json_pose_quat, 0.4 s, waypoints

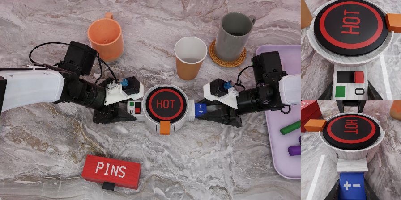R 316 -113 21, 1 89 -46, 100 -1 1, 34. L 316 71 24, 0 -74 -67, -100 0 1, 44. Camera -5 1 723, 45 2 -89, 1 -100 -2
{"right": {"position": [0.316, -0.113, 0.021], "rotation": [0.360, -0.604, -0.606, -0.371], "gripper": 0.034}, "left": {"position": [0.316, 0.071, 0.024], "rotation": [0.290, 0.648, -0.644, 0.284], "gripper": 0.044}}

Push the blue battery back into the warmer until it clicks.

{"right": {"position": [0.315, -0.112, 0.021], "rotation": [0.362, -0.601, -0.608, -0.372], "gripper": 0.023}, "left": {"position": [0.315, 0.072, 0.024], "rotation": [0.290, 0.650, -0.643, 0.283], "gripper": 0.060}}
